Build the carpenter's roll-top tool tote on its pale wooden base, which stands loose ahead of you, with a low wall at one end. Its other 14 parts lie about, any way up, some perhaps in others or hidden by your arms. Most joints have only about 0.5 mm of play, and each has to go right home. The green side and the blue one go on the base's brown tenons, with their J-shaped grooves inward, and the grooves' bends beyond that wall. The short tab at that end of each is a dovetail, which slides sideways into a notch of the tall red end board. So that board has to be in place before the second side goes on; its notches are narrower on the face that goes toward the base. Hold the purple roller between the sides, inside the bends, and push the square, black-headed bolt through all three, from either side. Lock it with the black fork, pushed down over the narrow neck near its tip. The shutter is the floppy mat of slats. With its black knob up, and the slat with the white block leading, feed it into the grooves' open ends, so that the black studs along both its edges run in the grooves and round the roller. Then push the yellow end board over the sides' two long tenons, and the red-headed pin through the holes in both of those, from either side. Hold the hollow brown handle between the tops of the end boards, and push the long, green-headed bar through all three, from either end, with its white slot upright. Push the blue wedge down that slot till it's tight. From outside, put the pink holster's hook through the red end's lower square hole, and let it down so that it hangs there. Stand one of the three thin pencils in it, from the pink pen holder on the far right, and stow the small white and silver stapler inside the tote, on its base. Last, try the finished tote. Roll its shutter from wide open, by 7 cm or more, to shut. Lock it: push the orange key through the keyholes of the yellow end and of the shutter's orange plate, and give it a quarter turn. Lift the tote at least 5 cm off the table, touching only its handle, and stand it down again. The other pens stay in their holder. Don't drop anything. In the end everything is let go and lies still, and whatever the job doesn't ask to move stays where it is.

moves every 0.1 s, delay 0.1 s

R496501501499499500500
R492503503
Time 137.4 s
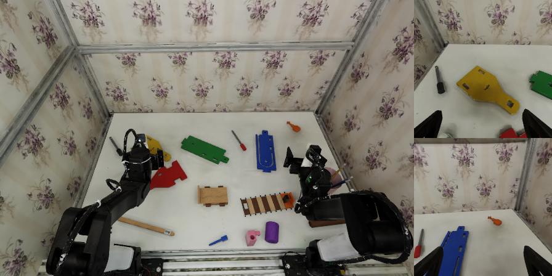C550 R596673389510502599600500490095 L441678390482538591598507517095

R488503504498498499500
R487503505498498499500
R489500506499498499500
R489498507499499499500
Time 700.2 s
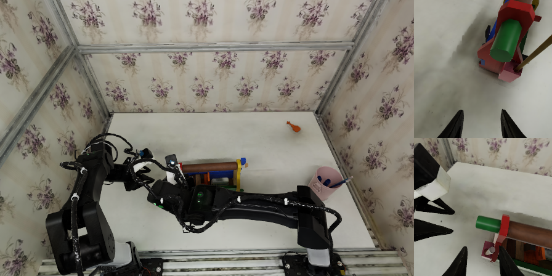C550 R474661351470549582594502534036 L451677361564569533545500411044

R508498487499502497500
R505494490499501497500
R502488492
R499479494
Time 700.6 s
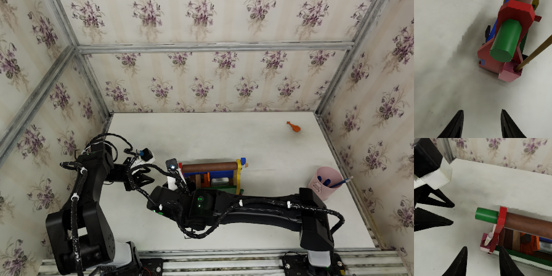C550 R476660347471551581594500533036 L451677361564569533545500411044

R497475495501500500500
R500469500501499499514
R503468506500499498514
R511466514500498497507
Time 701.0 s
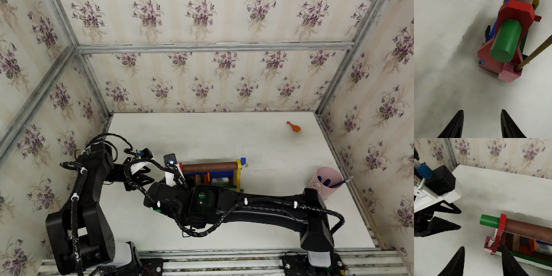C550 R475651346469549581594503534046 L451677361564569533545500411044

R517467518500497496500
R522472523499496494500
R526475525499495495500 L503501495499500502460
R526477525499494497500 L507501490499501503460
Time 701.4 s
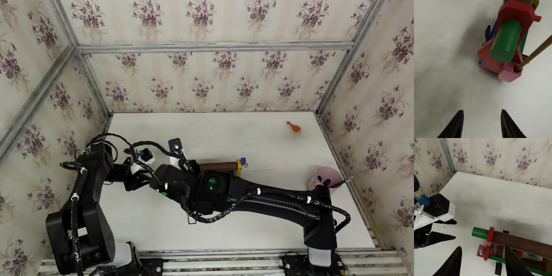C550 R481640353470548582594502534050 L451677361564569533545500411023

R528481525498493497500 L509502486498501504478
R517492516498493497500 L508501487498501503500
R514499516498493497500 L510504479497501506500
R515504517498492497500 L512507470496501508500
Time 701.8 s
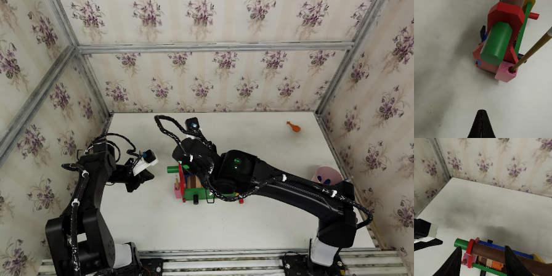C550 R492632361469548582594501535050 L453677359562572532544502410000

R522504522498492497500 L515508461496501511500
R516499518499494499500 L509505471496500508500
R516496518500493501500 L506506474496499508500
R515499518500492501500 L506509474495498509500
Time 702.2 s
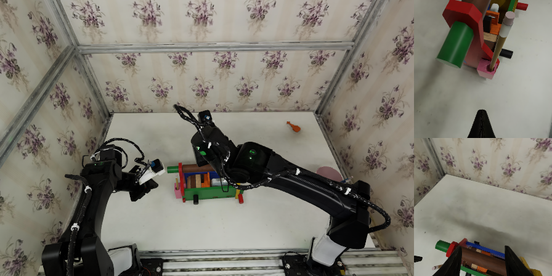C550 R500633368469550581593499536050 L458677350557576530541505409000

R521504522499492500500 L510511467495499511500
R514502518499494500500 L506507475497499508500
R514501517500493501500 L503507478498497508500
R515503517500492501500 L503509480497497509500
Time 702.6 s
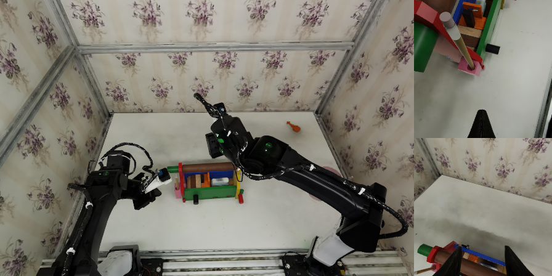C550 R509633375468550580593499537050 L462678342551581528538507408000

R522507521500491500500 L506510475497498510500
R515503518500493500500 L502507482498497508500
R513502516501492501500 L500508484499496508500
R513504517501491501500 L501509485499495509500
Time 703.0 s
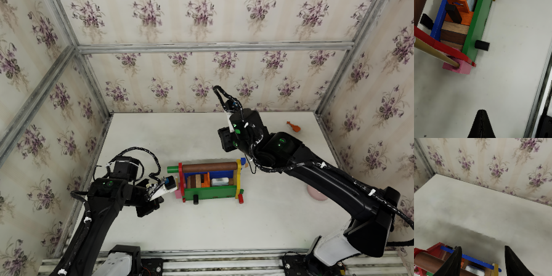C550 R519635381468551580592499538050 L464678336545585527536510407000

R521508520500491501500 L504510481500496510500
R515504517500493501500 L501507487500495508500
R513504516501492502500 L498507490501494508500
R513506516501491502500 L499508492501494509500
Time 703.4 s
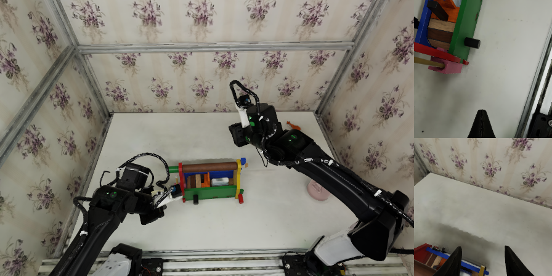C550 R529637387466551579592499540050 L467679331539588528535514407000

R520510519501491501500 L502508490502495510500
R515506516501493501500 L499507494502494507500
R513505515501492501500 L497506497504492507500
R514506516502491502500 L498506497505492508500
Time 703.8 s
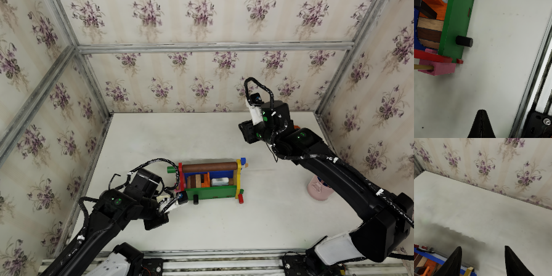C550 R538640393466552578591499540050 L469680327533590528533517407000

R521509519502491502500 L502506495506494509500
R516507515501492502500 L499505499505493507500
R513506515502491502500 L498505503507491507500
R513508516502490502500 L500505505509490508500
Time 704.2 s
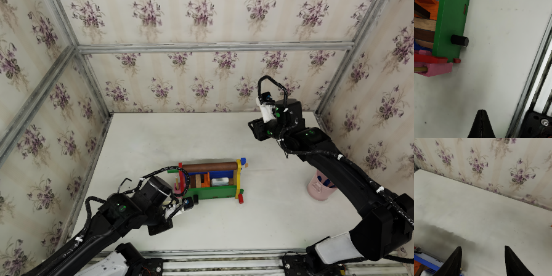C550 R547643398465552578591499541050 L471681324527591531532523408000

R519514520501490501500 L504505504511492509500
R514513516500492501500 L501503507510492506500
R512516517500492501500 L502504514512490505500
R514521519500491501500 L505503518515489505500
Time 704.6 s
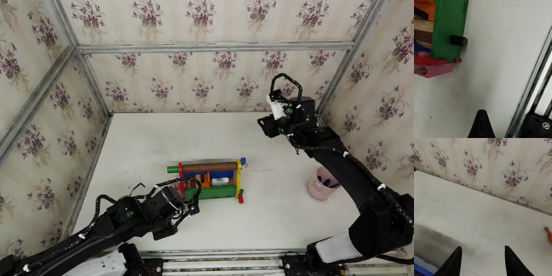C550 R557644403463550578590499543050 L473682323518591538532531410000

R521526522499491501500 L512502519518491505500
R516522519499492501500 L509501518515492503500
R514522518499492501500 L509499525517491500500
R514521518500491501500 L510498530519491499500
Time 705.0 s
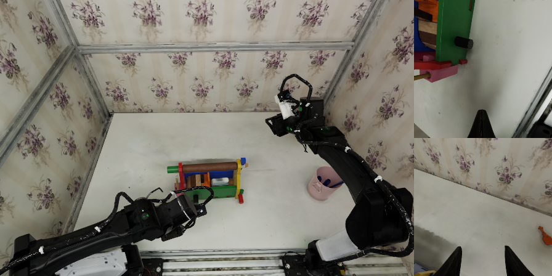C550 R566649408463551578590499544050 L477684326510588547531542415000

R520524521500491501500 L514497534521492499500
R516522517499492501500 L512498527517494499500
R516521517500492501500 L511496529517494497500
R516519518501491502500 L511495531518494496500
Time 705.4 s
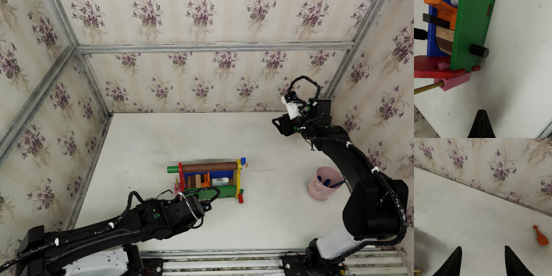C550 R575655412462552577589499545050 L480685332506581558534553422000

R521522521501491502500 L512496535518494496500
R516518518501492502500 L509496528515495497500
R516515518502492502500 L508494528514496496500
R517510520503491502500 L508493527514496496500
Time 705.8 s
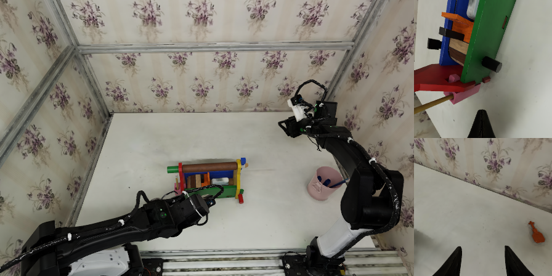C550 R583662416461553575589500546050 L483686338506575565537559428000

R522513524504491502500 L508495529514496497500
R517512520503492502500 L505496523512497498500
R518516517502493502500 L505495521511497498500
R518516518502492502500 L504494521511497497500
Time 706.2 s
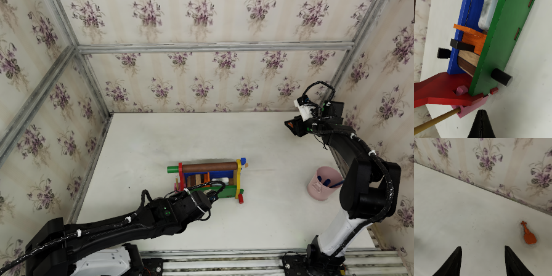C550 R591666421460553575588499548050 L485686343507571571539563433000

R523518523503491502500 L505495522511497497500
R516515518502492502500 L502495518509497498500
R518519516502493502500 L503494518509497498500
R518520516502492503500 L504494519509497497500
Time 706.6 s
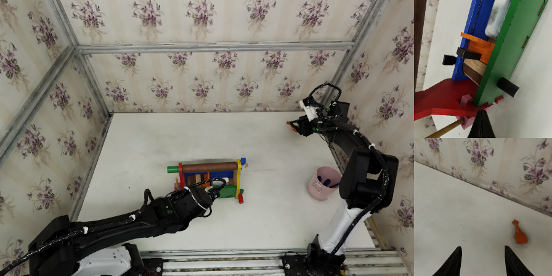C550 R600671426459553574587499549050 L487686347508567574540566436000

R523523520502492503500 L504495521510496497500
R516520516501492503500 L502495517509497497500
R518523514501493503500 L503495516509497497500
R518524514501492503500 L504495516509497497500
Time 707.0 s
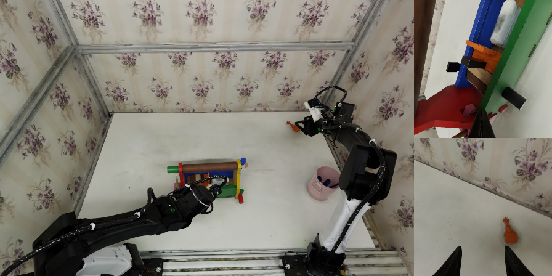C550 R609677431458552575586497550050 L489686351509564576541567439000

R522529517501492504500 L505496518510496497500
R514527511499493504500 L503496515509496498500
R516531508498493505500 L500494512508496498500
R516531510499493505500 L497493509507496498500
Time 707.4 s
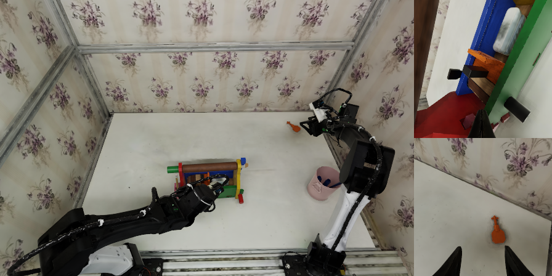C550 R616682435458551575586496552050 L491687353509562578542569441000

R518531513500492504500 L496494508506496498500
R516537510499493505500 L496495507505497499500
R512536506498493505500 L495495507505497499500
R507531505498493505500 L496496506504497499500
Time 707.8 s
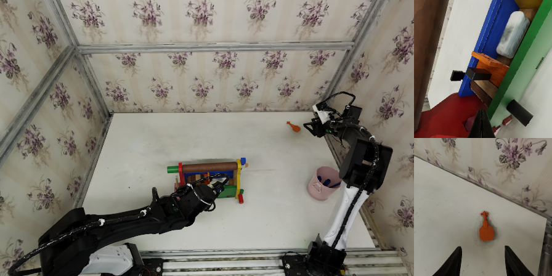C550 R623689439457551574585495553050 L491686354509560580543570443000

R503527505499493505500 L498496504503498499500
R499524504499493505500 L499497502
R498524502498494506500
R497521501498494506500
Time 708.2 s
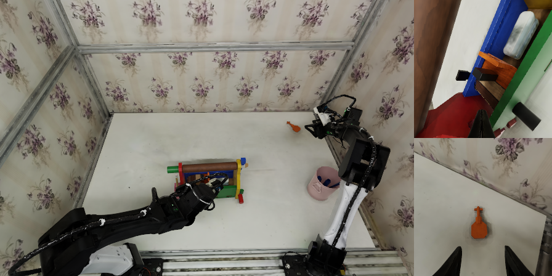C550 R626694442456551574584494554050 L491686356508557582545571446000

R494520500498495506500
R491519501498495506500
R490520502498495506500
R489522503498495506500
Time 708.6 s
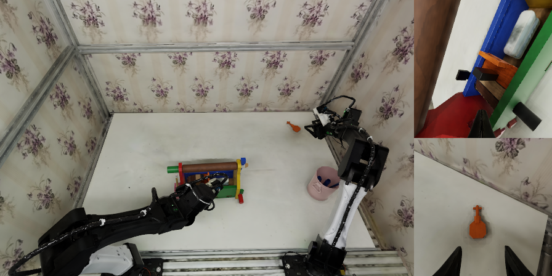C550 R627696442455551573583494555050 L490686356507557582545571446000

R490522504499495506500
R491519503499496506500
R491514503500496505500
R491512502500495505500
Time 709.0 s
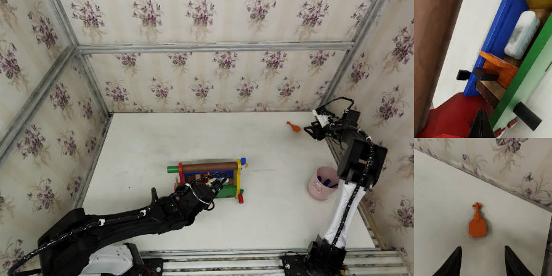C550 R627698443455552573583495555050 L490685356508557582545571446000

R490512502499495506500
R490513501499495506500
R490513501499495506500
R490514499498496505500
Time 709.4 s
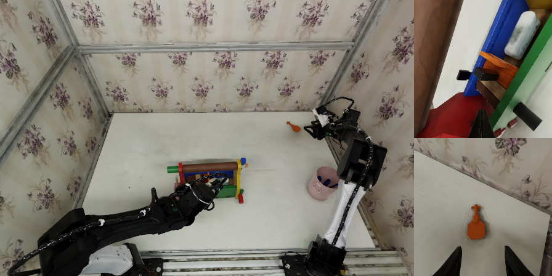C550 R627699444453551573583496556050 L490685356508557582545571446000

R492510499498497504500
R495502499499498502500
R498497500
R500497500
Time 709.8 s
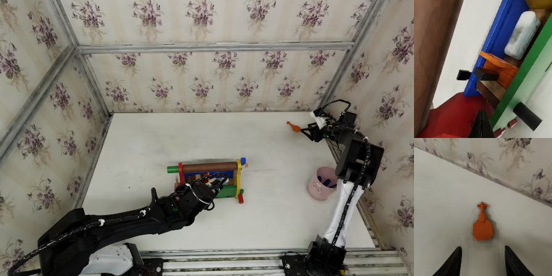C550 R624702443450550571581499558050 L490685356508557582545571446000

hold
hold
hold
hold
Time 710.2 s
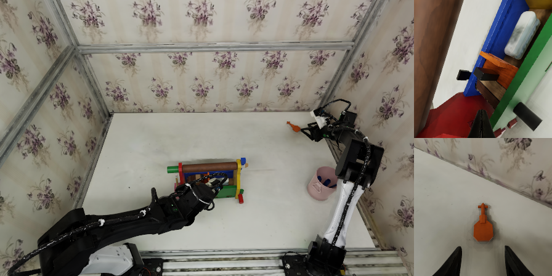C550 R624701443449550570581500559050 L490685356508557582545571446000

hold
R497506506 L502504504
R493513513 L503507509
R490518517500500499500 L504511514
R488524519 L505513518
